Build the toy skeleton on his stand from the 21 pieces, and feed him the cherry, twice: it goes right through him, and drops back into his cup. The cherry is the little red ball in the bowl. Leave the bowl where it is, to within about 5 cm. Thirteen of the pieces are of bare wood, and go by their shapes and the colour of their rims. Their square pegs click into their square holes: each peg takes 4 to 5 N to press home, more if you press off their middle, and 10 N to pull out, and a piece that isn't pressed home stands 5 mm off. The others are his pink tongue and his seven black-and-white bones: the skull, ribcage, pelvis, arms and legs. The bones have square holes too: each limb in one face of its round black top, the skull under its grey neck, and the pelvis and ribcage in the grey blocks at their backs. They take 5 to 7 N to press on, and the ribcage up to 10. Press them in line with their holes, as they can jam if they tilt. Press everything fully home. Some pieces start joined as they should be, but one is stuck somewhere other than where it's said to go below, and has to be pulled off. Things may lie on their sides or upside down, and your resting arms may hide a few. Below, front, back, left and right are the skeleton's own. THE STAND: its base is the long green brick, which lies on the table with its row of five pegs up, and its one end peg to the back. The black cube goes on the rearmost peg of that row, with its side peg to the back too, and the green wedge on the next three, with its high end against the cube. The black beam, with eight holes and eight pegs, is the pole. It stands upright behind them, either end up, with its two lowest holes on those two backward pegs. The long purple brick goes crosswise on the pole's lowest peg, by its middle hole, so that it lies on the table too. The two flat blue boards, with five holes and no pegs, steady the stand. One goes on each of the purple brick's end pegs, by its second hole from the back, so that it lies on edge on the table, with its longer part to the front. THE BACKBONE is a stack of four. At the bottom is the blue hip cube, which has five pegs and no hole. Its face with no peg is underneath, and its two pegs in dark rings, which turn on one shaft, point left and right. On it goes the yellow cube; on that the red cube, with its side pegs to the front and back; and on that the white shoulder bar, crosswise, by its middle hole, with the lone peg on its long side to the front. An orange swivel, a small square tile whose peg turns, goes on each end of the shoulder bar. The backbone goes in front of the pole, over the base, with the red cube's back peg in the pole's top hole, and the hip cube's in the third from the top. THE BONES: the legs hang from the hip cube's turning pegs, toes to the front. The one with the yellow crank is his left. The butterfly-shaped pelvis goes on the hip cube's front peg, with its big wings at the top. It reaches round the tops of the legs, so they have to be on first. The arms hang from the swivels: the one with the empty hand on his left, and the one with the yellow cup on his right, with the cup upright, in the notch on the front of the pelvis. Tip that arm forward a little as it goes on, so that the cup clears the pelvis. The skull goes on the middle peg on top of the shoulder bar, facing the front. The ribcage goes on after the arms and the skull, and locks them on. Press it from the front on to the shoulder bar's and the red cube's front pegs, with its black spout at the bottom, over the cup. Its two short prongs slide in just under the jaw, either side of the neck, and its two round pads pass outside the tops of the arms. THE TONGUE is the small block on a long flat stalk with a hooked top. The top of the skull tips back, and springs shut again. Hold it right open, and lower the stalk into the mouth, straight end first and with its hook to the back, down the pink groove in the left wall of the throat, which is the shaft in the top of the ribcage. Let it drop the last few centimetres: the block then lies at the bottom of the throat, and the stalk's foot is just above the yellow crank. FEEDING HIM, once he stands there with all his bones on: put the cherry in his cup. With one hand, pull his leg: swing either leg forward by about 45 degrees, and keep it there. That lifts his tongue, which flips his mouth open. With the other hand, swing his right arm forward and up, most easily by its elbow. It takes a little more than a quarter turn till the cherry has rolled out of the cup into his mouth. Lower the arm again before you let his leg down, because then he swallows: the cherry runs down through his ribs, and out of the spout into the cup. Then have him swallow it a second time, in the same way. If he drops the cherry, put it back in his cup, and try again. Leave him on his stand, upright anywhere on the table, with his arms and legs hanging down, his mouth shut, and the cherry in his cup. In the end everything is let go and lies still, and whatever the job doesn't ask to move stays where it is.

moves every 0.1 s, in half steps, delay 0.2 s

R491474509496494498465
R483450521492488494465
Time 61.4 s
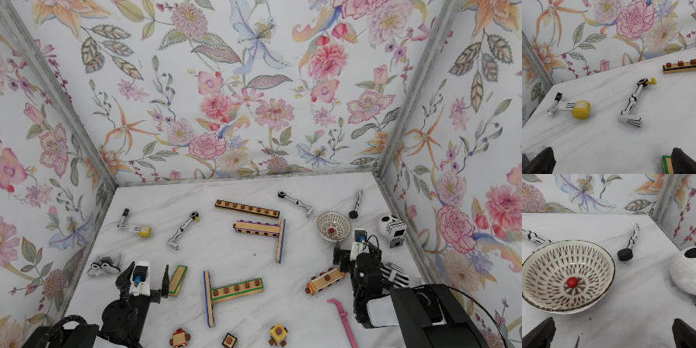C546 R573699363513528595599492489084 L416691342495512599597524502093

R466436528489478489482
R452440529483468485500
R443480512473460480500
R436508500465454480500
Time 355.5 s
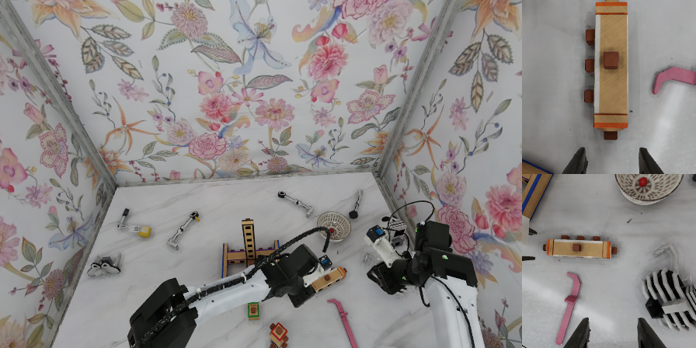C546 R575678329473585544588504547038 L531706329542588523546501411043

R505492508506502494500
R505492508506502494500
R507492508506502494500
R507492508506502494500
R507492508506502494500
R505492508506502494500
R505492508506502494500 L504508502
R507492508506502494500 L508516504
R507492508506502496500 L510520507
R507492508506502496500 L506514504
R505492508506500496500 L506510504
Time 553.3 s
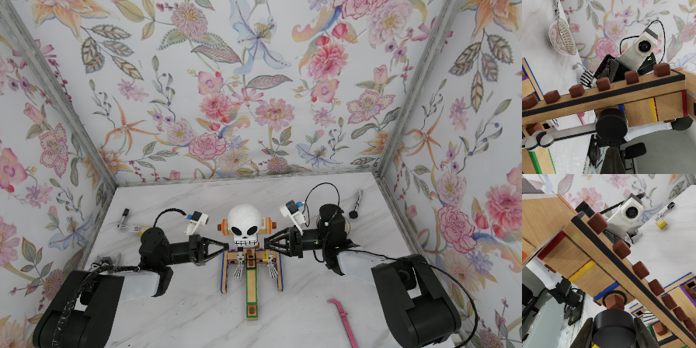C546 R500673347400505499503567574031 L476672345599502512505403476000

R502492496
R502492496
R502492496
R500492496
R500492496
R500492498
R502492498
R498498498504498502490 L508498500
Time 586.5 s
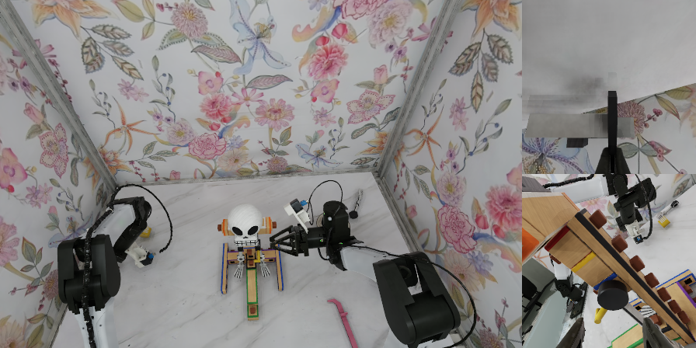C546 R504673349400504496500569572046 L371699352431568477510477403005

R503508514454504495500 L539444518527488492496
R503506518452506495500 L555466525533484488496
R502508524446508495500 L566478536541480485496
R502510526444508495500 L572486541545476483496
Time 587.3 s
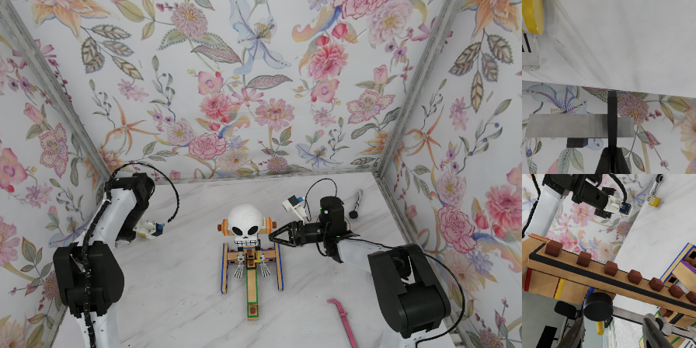C546 R503676354400508499507595531046 L386684363440580497525514404005

R499514546444516495500 L585502549546468471496
R499516552446516495500 L587506552544468471496
R498522566448520495500 L587506556544468469496
R495528580452524495500 L587512554540468466496
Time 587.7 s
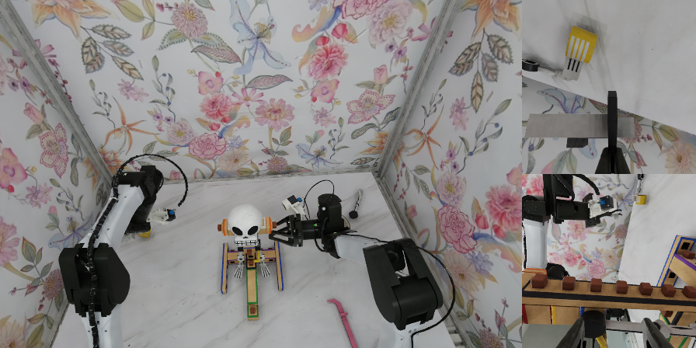C546 R503677359401510502510599508046 L397683368449586505537528412005

R498524566464520496500 L567518544530474472496
R496524570474522494500 L563520544526476474496
R493522576484522493500 L563522544524478473496
R491526588491522491500 L567522546526478472496
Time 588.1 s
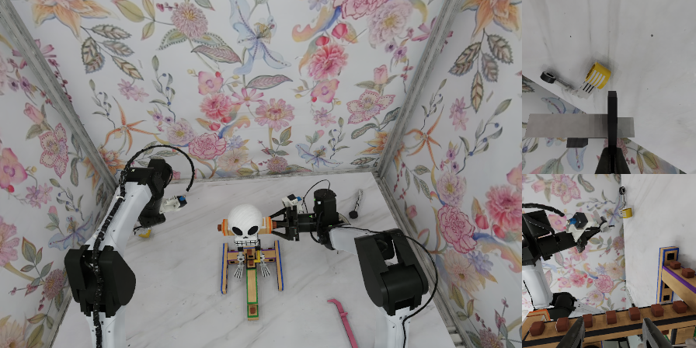C546 R501682370402515510513598487046 L408681373459590514553536423005

R483534585484522493500 L579520549526476470496
R475538581478520495500 L585516551528476466496
R476532567478518495500 L577516551526478468496
R471522542476510499500 L583518547524476465496
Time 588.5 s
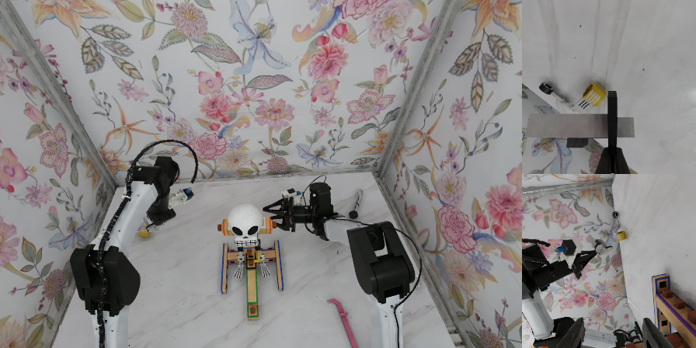C546 R499686383403518519514597480046 L416681376467592519563537431005

R467510520476504502500 L589514552526474462496
R471504508480500505500 L577514549522478467496
R482502503486500503500 L585514547522478463496
R490500501492500501500 L591512550521476459496
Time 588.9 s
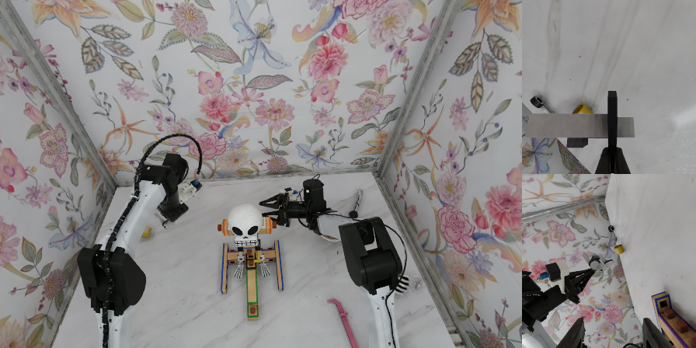C546 R495689388404521520513594468046 L428682380478594526575533443005

R494496502 L581512545518480463496
R494496502 L589510546518480461496
R494496500 L595512544517478459496
R494496500 L585510543516480463496
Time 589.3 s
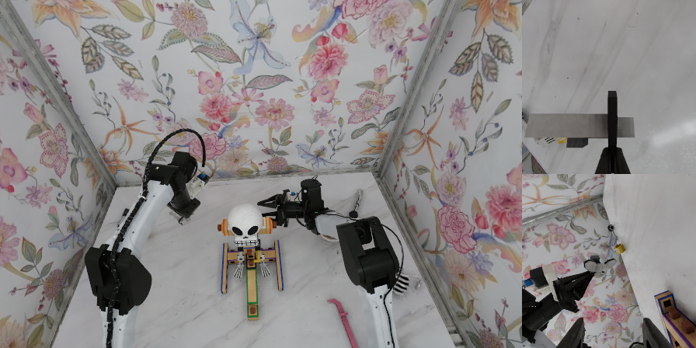C546 R495690389404521520513593465046 L437682382488595529583526451005

R494498500 L595510544515480459496
R494496500 L602508542515480455496
R494498500 L590508540515482459496
R494498500 L598508538513482457496
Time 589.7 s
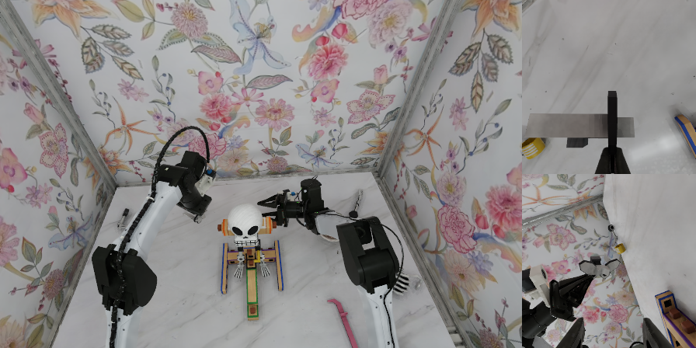C546 R495689389404521520513593465046 L451682385501594533592513462005

R494498500 L600512536509484456496
R494496500 L594514532507484458496
R494498500 L588520530506486462496
R494498500 L578518529506488464496
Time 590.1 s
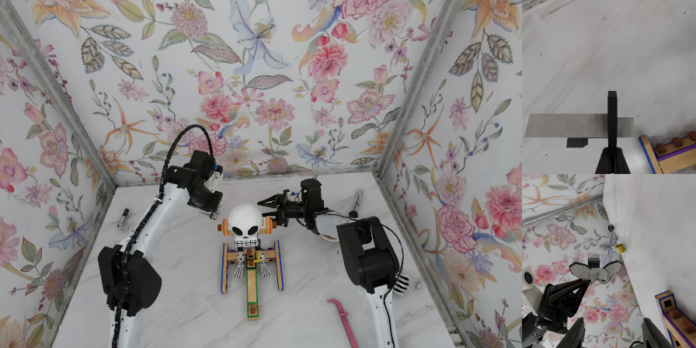C546 R495689389404521520513593465046 L461681386511593536595501469005

R496498500 L568520528506490468496
R496498500 L561520526504494472496
R496498500 L553518525505496476496
R496498500 L547518525505498480496
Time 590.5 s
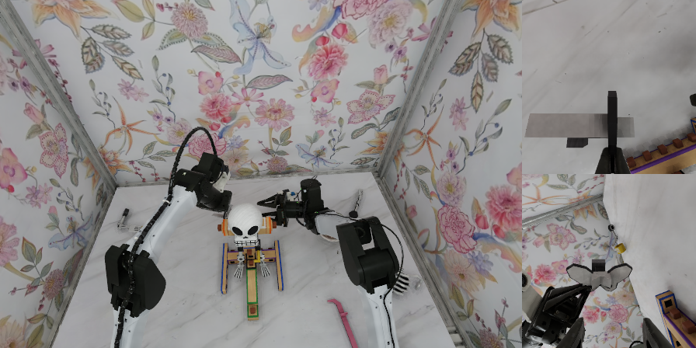C546 R495689388404521520513593465046 L469682387519591537596490475005

R496498500 L543526523505498482496
R496498502 L539528520505498484496
L537534518503500484496
L537526520505500484496
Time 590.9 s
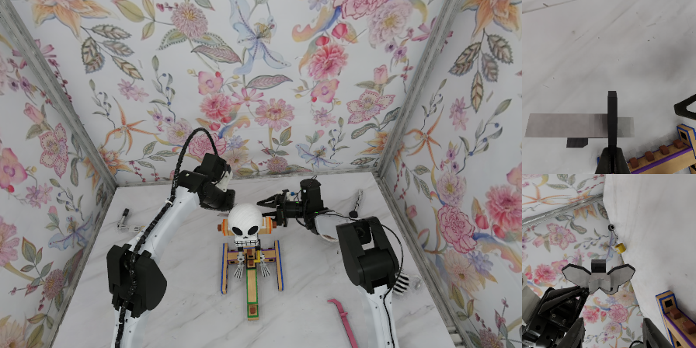C546 R494689388404521520513593465046 L472685387523590537596485478005

L535514522509502487496
L531510522509502489496
L529508518507502488496
L525506518507502490496
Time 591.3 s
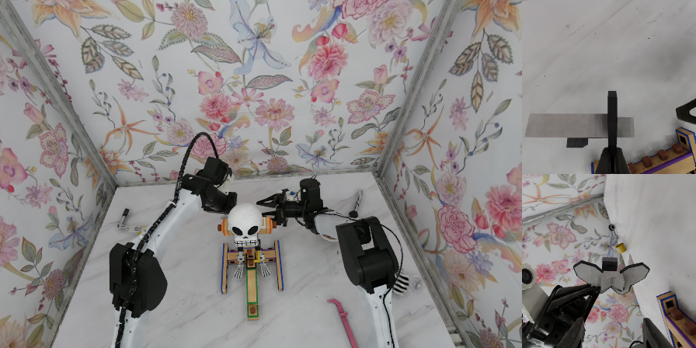C546 R494689389404521520513593465046 L473687388524589537596483479005

L525506518507502490496
L523506517507504490496
L523506517507504490496
L523506517507504490496
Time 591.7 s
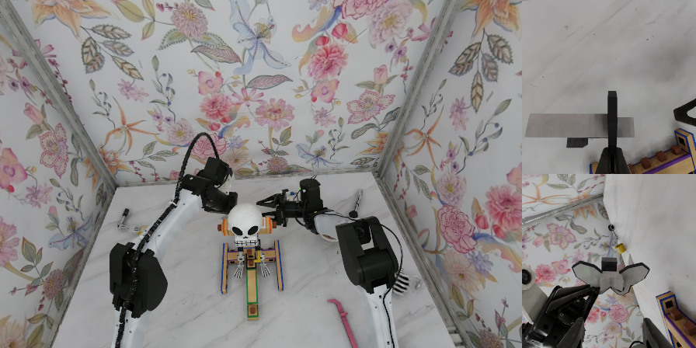C546 R494689389404521520513593465046 L474687388525589538596482479005

L523508517506504492496
L523508517506504492496
L519508515506502492496
L519510515506502494496
L517510513504502494496
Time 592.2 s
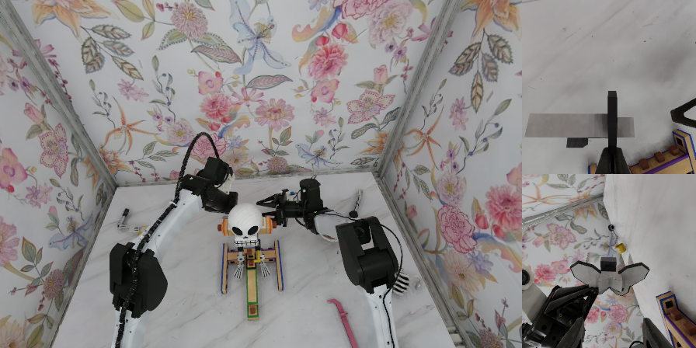C546 R494689389404521520513593465046 L474686388526589538596481479005

L517504513506502494496
L517504513506502494496
L517504513506502494496
L517504513504502494496
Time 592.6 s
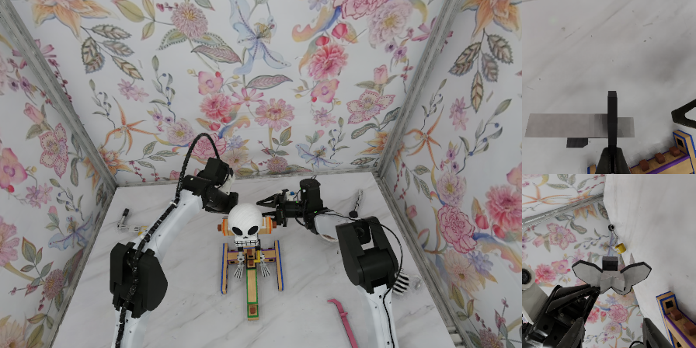C546 R494689389404521520513593465046 L475687388526589538596481479005

L517504513504502494496
L513504511504502494496
L513504513504502494496
L511504511504502496496
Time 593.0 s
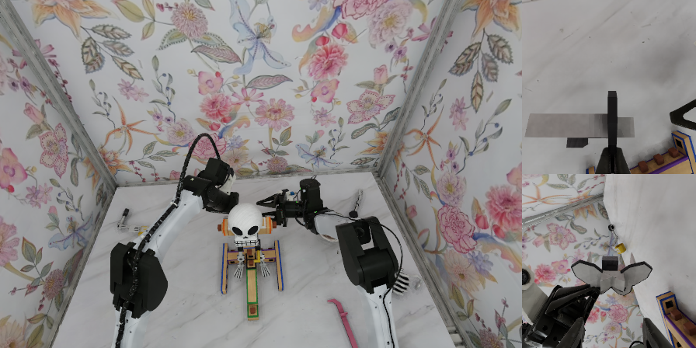C546 R494689389404521520513593465046 L475687389527588539596481478005

L511504511
L509506511
L509506511
L509506511
L509504511
L509504511
L509506509
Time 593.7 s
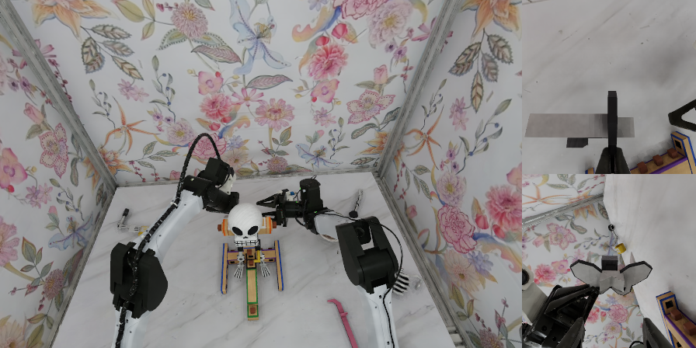C546 R494689389404521520513593465046 L475687389527588539596480478005

L510506507
L508506506
L508508506
L508508506
L508508506
L508508506
L508508506
L508508506
L508508506
R480498501500498502500 L508508506
R462498502 L508508504
R446500503500498504500 L506506504
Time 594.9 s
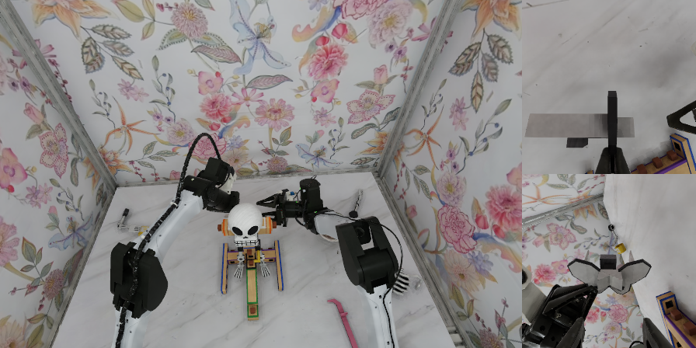C546 R494689389404521520513593465046 L476687390528587540595480478005

R446504503 L506506504
R462504504 L506508502
R473502508 L506508504
R481500511 L506508504
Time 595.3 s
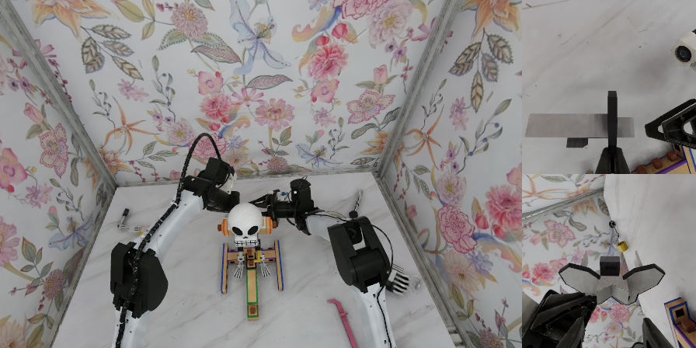C546 R485690388403520517513593465046 L476687390528587540595480478005

R479500513 L504508502
R479502509 L506508502
R482502505 L504508502
R484502505 L504508502
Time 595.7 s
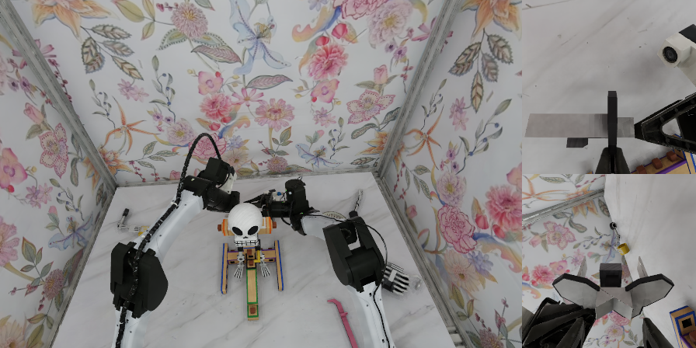C546 R482690389404519518512593465046 L476687390528587540595480477005

R484502505 L504508502
R484502507 L504506502
R488502503 L504508502
R494500504 L504508502
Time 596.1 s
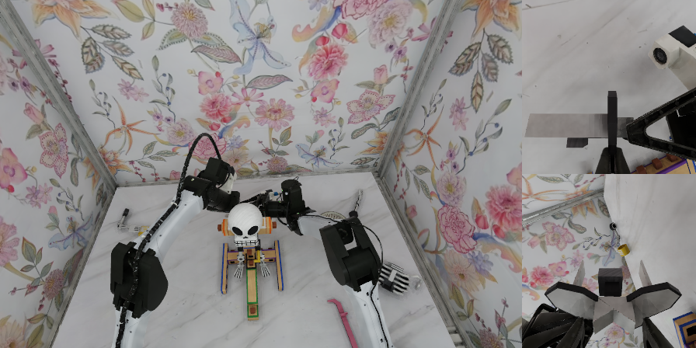C546 R479691390404520518512593464046 L476687390528587540595480477005

L504508502
R500498504 L504508502
R500498504 L504508502
L504508502
L504506502
L504506502
L504506502
L504506502
L504506502
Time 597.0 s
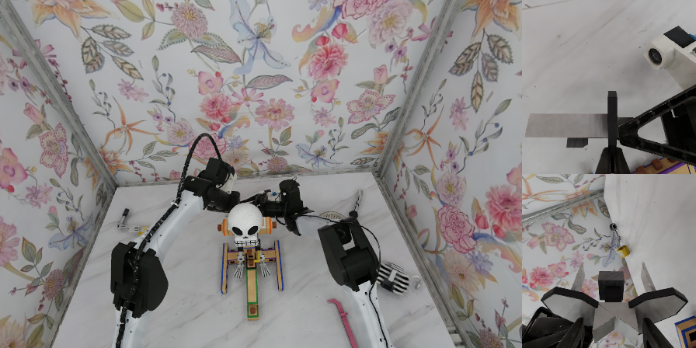C546 R478691390404519518512593465046 L476687390528587540595480477005

L504504502
L504504502
L504504502
hold
hold
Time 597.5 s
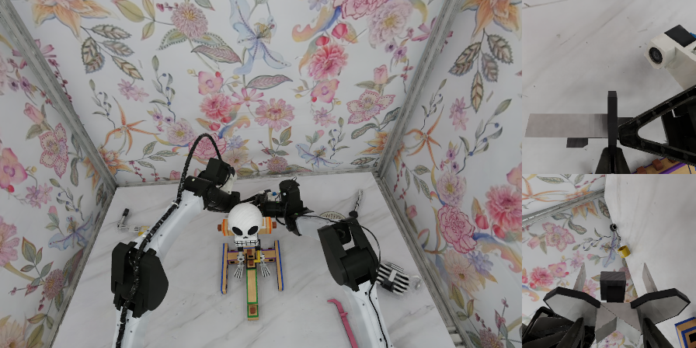C546 R478691390404519519512593465046 L476687390528587540595480477005

hold
hold
R500500498500498500460
R500500500500498500460
R498492496502496502472
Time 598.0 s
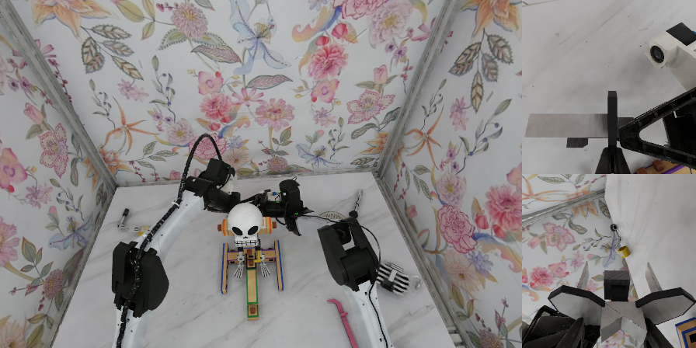C546 R478692391404520519512592464029 L476688390528587540595479477006

R498490496502496502472 L500498496
R498490496502496500472
R498490496
R498490496
R498490494
R498490494
R498492494
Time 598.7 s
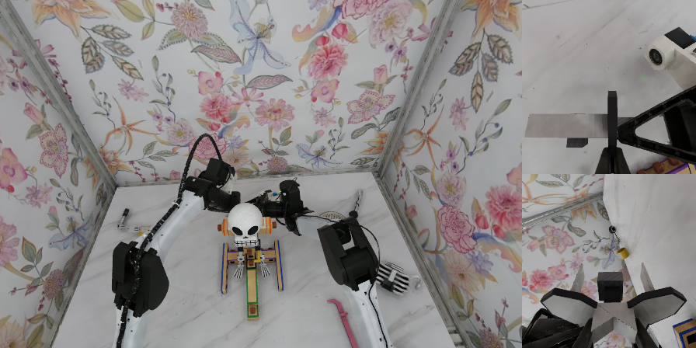C546 R478692391404520519512592464029 L476688391528587540595479478006

R498492496
R498492494
R498490496
R498490496
R498490496
R496490496
R498488496 L500496498
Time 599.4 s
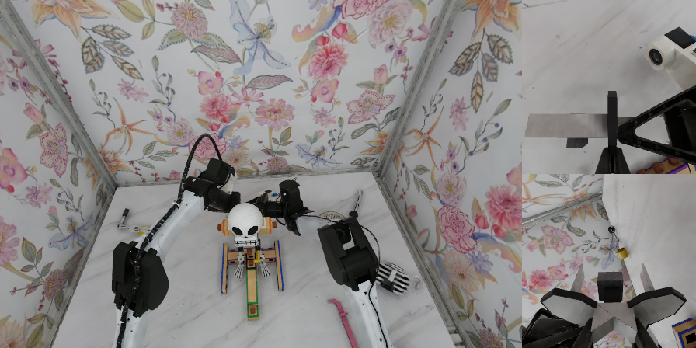C546 R479692391404520519512592464029 L477688390528587540595479478005

R498488496 L500496498
R496488496 L500496498500500500516
R498488496 L500496498500500500516
R498488496 L500496498500500500512
R498492494 L496494500
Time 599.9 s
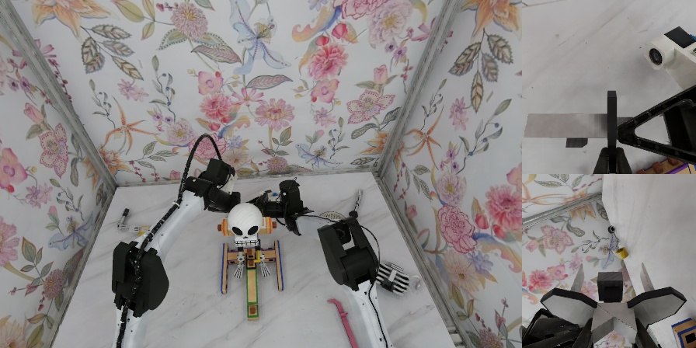C546 R479692391404520519512592464029 L477688390529587540595479477019

R496492494 L496494500
R496492494 L498496500
R496492494 L489470487
R498492494 L479446477
R498488476516496497490 L476432462500508500500
R499488458533496492490 L477422456502516500500
R512484441545498485490 L485442457500530500480
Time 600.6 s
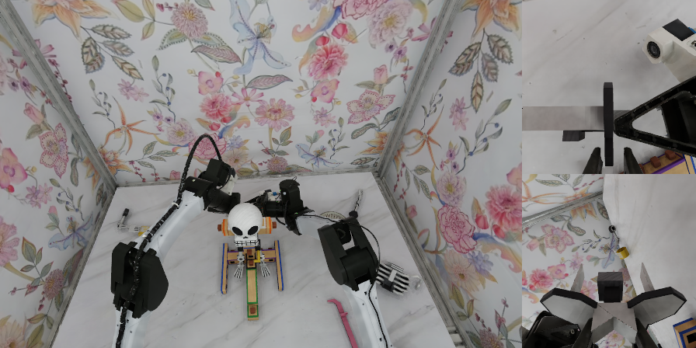C546 R478692391404520519513593465029 L477685387530588538595478476019

R526470435553500481490 L493472459498540500480
R546450443559504480490 L496496466496546500495
R563450450560508478490 L498500470496548496500
R554468465543510481490 L495498482498536496500
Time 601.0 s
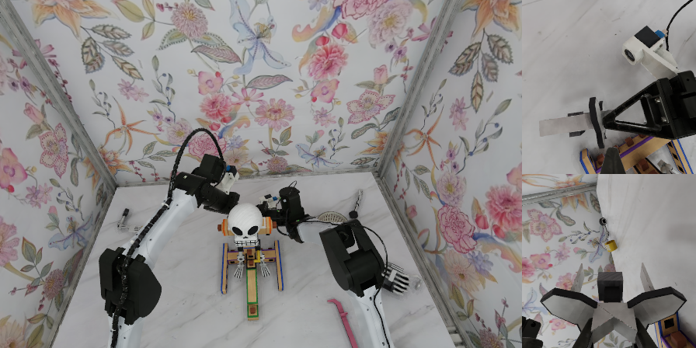C546 R482691379405524521522597486029 L478679380539587530587476457000

R560486468536514476490 L499498484500536494500
R574498467532520472490 L503500484502538492500
R570500468526520476490 L501504490502532494500
R572492470528524474490 L503506488502534492500
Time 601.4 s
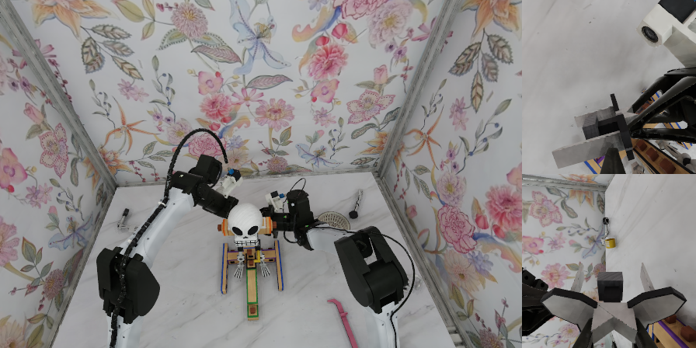C546 R487688373408528527530595501029 L479678376546586523578474443000

R574494471528530470490 L505510486503540488500
R580504463524536465490 L507512482503544484500
R578502465524540461490 L507516480503548482500
R570502470524542461490 L509514481505548480500
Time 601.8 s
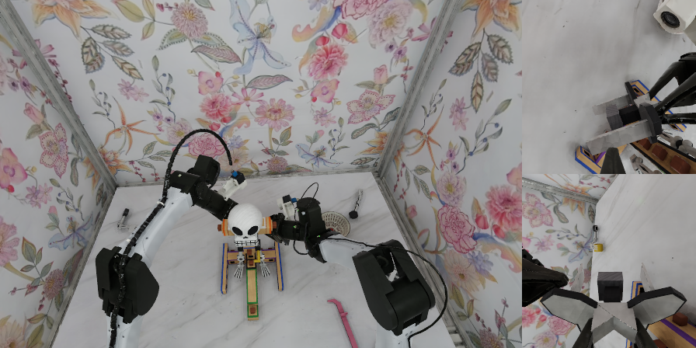C546 R498686367417535544543589510029 L481678373556582515561472426000

R564506470522544461490 L511514479505548478500
R558508468520546463490 L513508481508546474500
R558508470520548463490 L513502481510544471500
R558500470522550465490 L511498483512542469500
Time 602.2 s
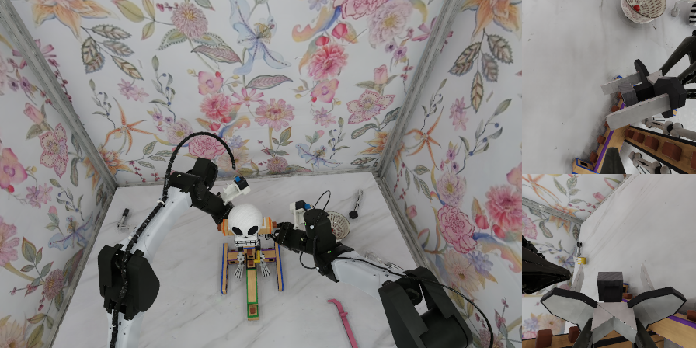C546 R504683362430540560557581512029 L484679370565576505542470415000

R558496468526552466490 L511498483512542467500
R559490462528554468490 L509502483512540465500
R559486458530554470490 L511504483512538463500
R561478450532554470490 L509498485514536461500
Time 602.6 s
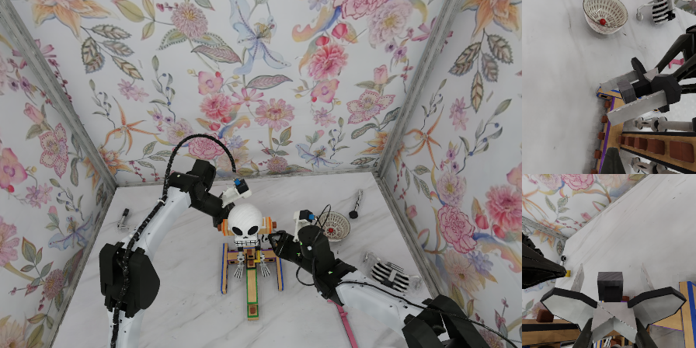C546 R507681355448539576569571511029 L486677367575566497519474405000

R564474444534554470490 L509496485515534459500
R562474436534550470490 L509500487515530459500
R564478432536548470490 L507502488512526461500
R563490450528544474490 L504502492508520468500
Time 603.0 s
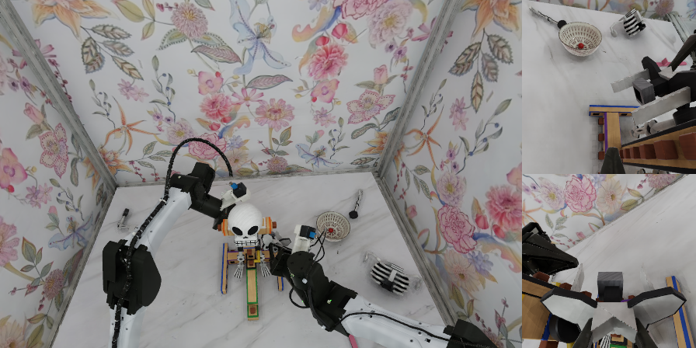C546 R508674343466528590579560511029 L490675365585551488496485401000

R559494450528540472490 L506500498510516467500
R552492441530536468490 L508500499510516465500
R548492445526530472490 L506500498508512468500
R538492444526524468490 L512504501506510472500
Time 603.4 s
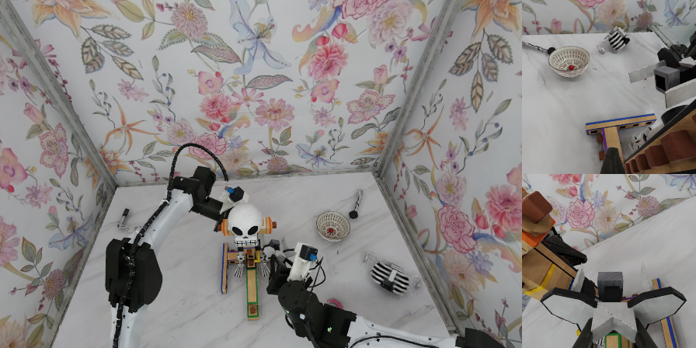C546 R509672334477520595586550510029 L492674364590541484486493401000

R528496442528522462490 L516510499503508476500
R500506442527516454490 L512508501501506482500
R483514451525514447490 L504504504499504488500
R494514476519516457490 L502500502497502492500
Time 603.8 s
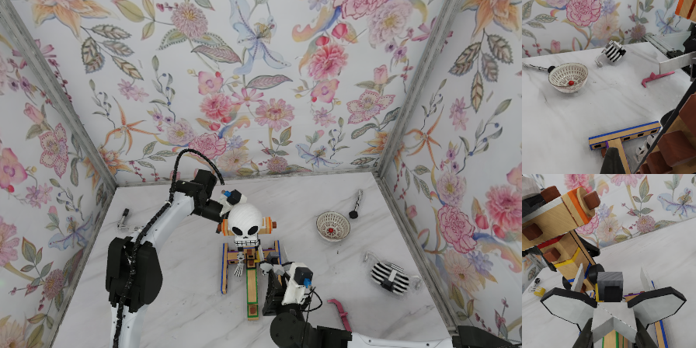C546 R506669323479510597592536516029 L493675364593533483482500402000

R487500489516514471490 L500500502494502494500
R482492499513514481490 L500502504492500494500
R474500500509510483490 L500502504492500494500
R476506499507508482490 L500502502492500494500
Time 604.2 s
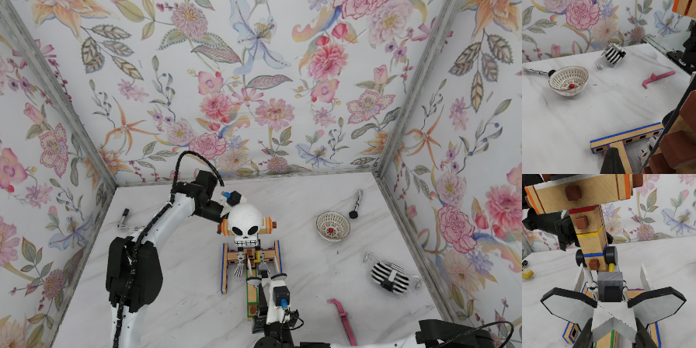C546 R499672319482507598597515517029 L494674364593532483481502402000

R490504499507508486490 L498504502490500495500
R496504500507510490490 L498504500490500495500
R500506502505510490490 L498504500490500495500
R500506504504510492490 L498504500490500495500
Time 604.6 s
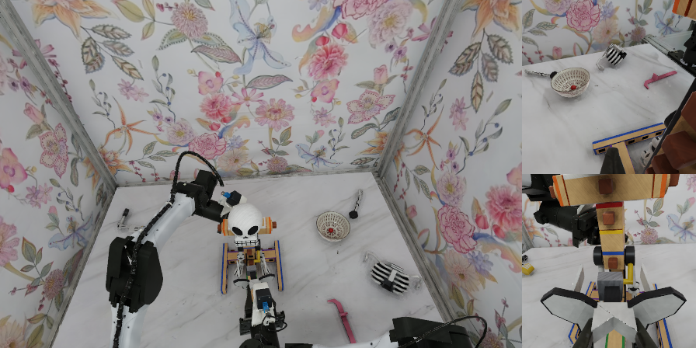C546 R494673319481506598598509518029 L494674364593531483481504402000

R502506502504508492490 L498504500488500495500
R504508502504508492490 L498504498488500495500
R504508502504508492490 L498504498488500497500
R502506502504508494490 L498506498488500497500
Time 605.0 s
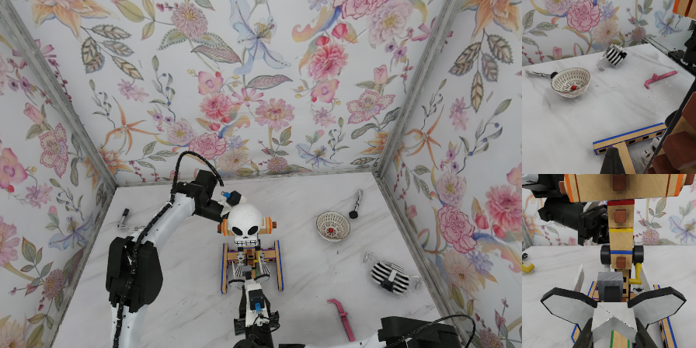C546 R491674319481506598598506518029 L494674364593531483481504402000

R506504502502508496490 L498504498488500497500
R512502503502510496490 L496504500488500497500
R514502503502510496490 L496504500488500497500
R518506501502508494490 L496504500488500497500
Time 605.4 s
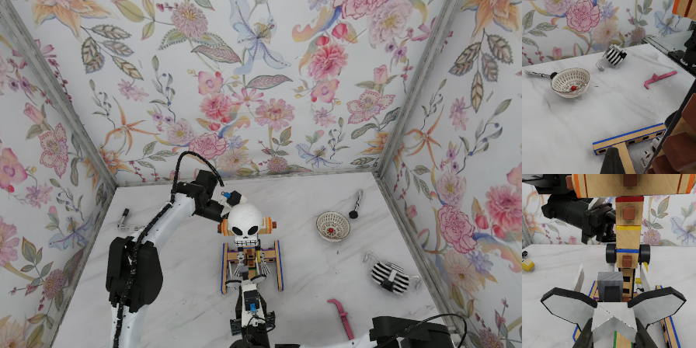C546 R490674319481506598598506519029 L494674364593531483481504402000

R520510501502510494490 L496504500488500497500
R520510501502510494490 L496504500488500497500
R520510501502510494490 L498504502490500495500
R520510501502508494490 L498504504492500496500
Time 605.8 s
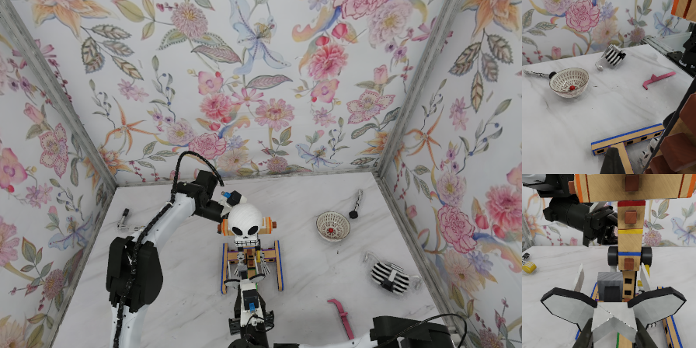C546 R489673319481505598598507519029 L494674363593531482480502402000

R520510501502508494490 L498504504492500496500
R520510501502508494490 L498506504494500498500
R520510501502508494490 L498506504494500498500
R520510501502508494490 L498506504494500498500
